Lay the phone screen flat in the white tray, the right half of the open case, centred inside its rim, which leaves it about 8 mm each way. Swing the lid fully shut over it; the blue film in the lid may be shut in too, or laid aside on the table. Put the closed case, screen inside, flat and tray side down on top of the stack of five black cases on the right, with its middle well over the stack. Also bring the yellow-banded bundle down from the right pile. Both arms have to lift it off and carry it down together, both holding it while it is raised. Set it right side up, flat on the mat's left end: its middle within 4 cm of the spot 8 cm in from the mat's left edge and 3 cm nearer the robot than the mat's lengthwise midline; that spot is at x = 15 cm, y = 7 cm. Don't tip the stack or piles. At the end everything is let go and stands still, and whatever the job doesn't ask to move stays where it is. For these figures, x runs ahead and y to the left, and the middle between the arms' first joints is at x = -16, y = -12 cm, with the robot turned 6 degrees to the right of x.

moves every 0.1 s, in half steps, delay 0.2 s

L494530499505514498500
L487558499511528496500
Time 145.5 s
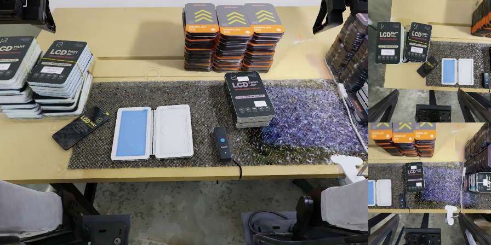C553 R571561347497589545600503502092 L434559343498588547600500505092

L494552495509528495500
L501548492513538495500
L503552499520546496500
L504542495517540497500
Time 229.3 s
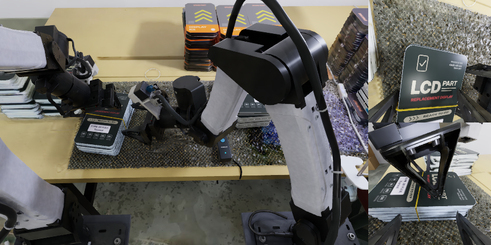C553 R464627349405526517517499599084 L449625353528591529595470502089

R563474491495502482500 L491412505506498501500
R566432494503498484500 L495376511514500502500
R562410493507494485500 L497362507519500502500
R563404491509492484500 L500358496519500502500
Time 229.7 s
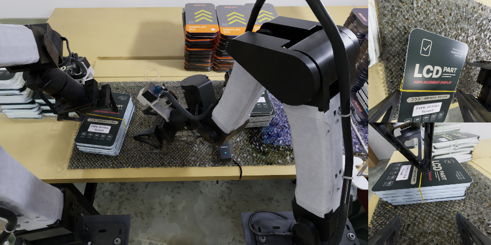C553 R475627346410540517521506598084 L448618347529593523595469506089

R564404489508492482500 L503358484516500503500
R537426497512492492500 L503396499516502503500
R508444512518492504500 L500436515516502503500
R495474511511492505500 L498470519510502502500
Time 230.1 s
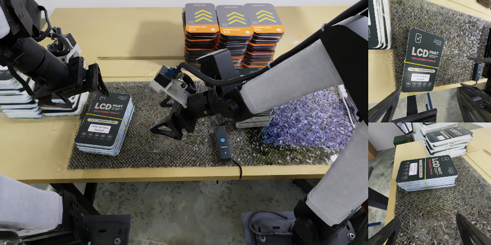C553 R486614343415551516522506597084 L448598342529592526595469505089

R495488506505494502500 L499478517506500501500
R496488505504494502500 L501478518508500501500
R495488506503494503500 L501478518506500501500
R495486506503494503500 L501478518506500501500
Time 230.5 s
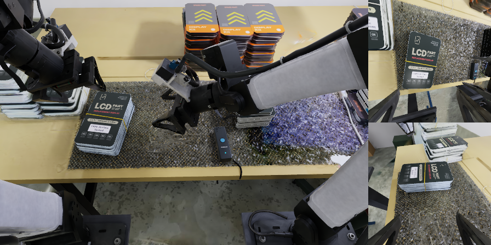C553 R486613344415550516520502598084 L448598342529592527595469505089

R494484508503496503500 L501478518508500501500
R494484508503496503500 L501478518508500501500
R494484508503496503500 L501478518506500501500
R494484508503496503500 L501478518506500501500
R494484508503496503500 L501478518508500501500
R494484508503496503500 L501478518508500501500
R495488506503496503500 L501478518506500501500
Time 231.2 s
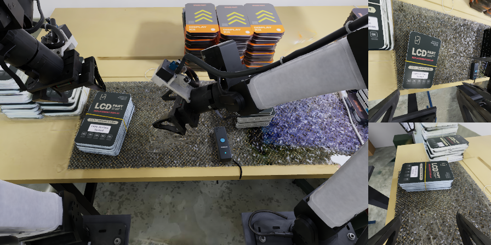C553 R486613344415550516520502598084 L448598342529592527595469505089

R497494503 L501478518506500501500
L501478518508500501500
L501478518508500501500
L501478518506500501500
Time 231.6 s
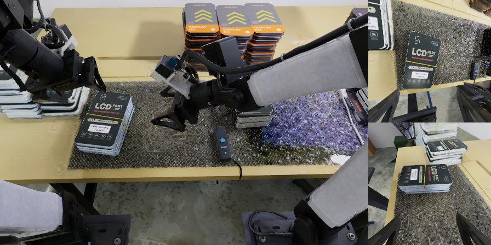C553 R486611345414549516519501598084 L448598342529592527595469505089

L501478518506500501500
L501478518508500501500
L501478518508500501500
R500504500 L501478518506500501500
R500504500 L501478518506500501500
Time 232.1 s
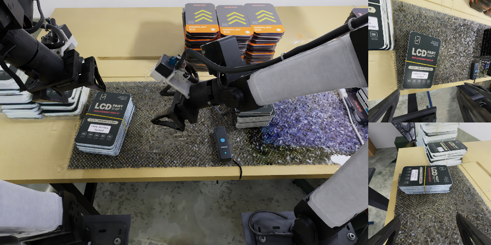C553 R485611345414549515518501598084 L448598342529592527595469505089

R500504500 L501478518508500501500
R500504500 L501478518508500501500
R500504500 L501478518506500501500
R500506500 L501478518506500501500
R501504498 L501478518508500501500
R500504500 L501478518508500501500
R500504500 L501478518506500501500
L501478518506500501500
L501478518508500501500
L501478518508500501500
L501478518506500501500
L501478518506500501500
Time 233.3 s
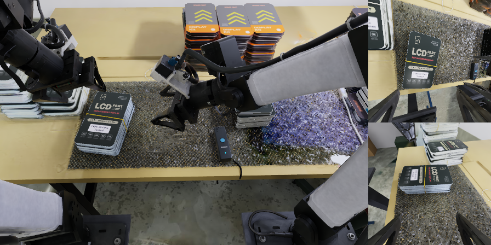C553 R485611345414549515518501598084 L448598342529592527595469505089

done
